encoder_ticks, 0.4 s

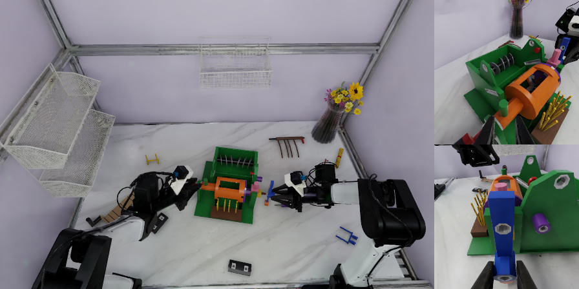R joints -3 102 41 -3 -74 -61, 308 -157 86, 17 95 -25, 98 -18 -4, 22. L joints -13 79 25 35 38 15, 322 118 148, 57 -78 -26, -81 -59 -3, 23. Camera -116 60 878, 64 -2 -77, -2 -100 0
2014,3210,2518,2009,1202,1351,22,1895,2951,2333,2443,2476,2213,23

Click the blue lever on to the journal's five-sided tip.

2032,3206,2503,2060,1208,1393,0,1895,2951,2333,2443,2476,2213,24
